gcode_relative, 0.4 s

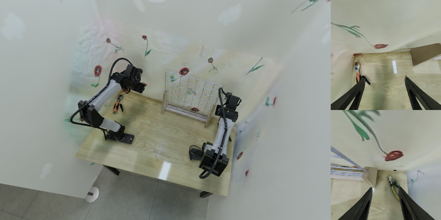R 247 -356 230, 69 -10 -72, -8 -99 7, 51. L 296 236 254, 60 -4 -80, -18 -98 -9, 79. Camera -369 -120 989, 57 13 -81, 23 -97 0

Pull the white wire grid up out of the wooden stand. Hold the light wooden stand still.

T1 G91 G1 X-9.3 Y32.5 Z-31.3 A0.3 B-7.9 C0.0 S50.1
T2 G91 G1 X3.0 Y-42.1 Z-22.3 A0.6 B-5.4 C-2.1 S77.8
